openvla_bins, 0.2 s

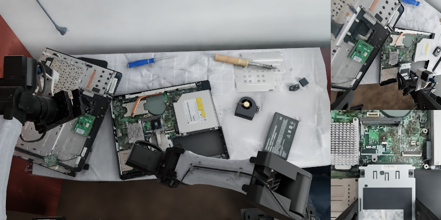R -12 133 951, -8 -8 99, 98 -19 6, 74. L -232 10 802, 37 10 92, 88 -35 -32, 93. Camera 969, 0 -36 -93

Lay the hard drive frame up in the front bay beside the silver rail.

129 128 128 127 129 128 241 128 128 128 128 128 128 251
